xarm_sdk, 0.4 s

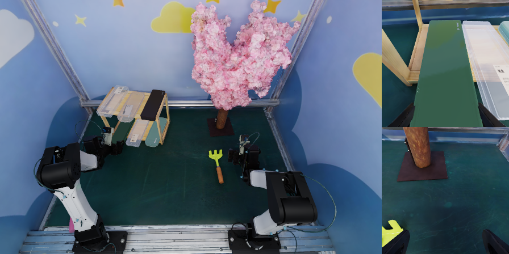R 380 -307 75, 84 -5 -54, -2 -100 5, 92. L 468 344 42, 85 -21 -47, -21 -98 5, 69. Camera -127 -46 885, 63 -1 -77, -1 -100 1
right.set_servo_cartesian([380.4, -307.1, 75.2, 174.9, -57.3, 2.8])
right.set_gripper_position(850)
left.set_servo_cartesian([467.6, 344.1, 41.7, 173.7, -61.5, -6.7])
left.set_gripper_position(638)

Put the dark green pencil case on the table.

right.set_servo_cartesian([380.5, -307.0, 75.5, 174.9, -57.4, 2.8])
left.set_servo_cartesian([426.6, 321.9, 103.2, 178.7, -64.1, -23.2])
left.set_gripper_position(262)
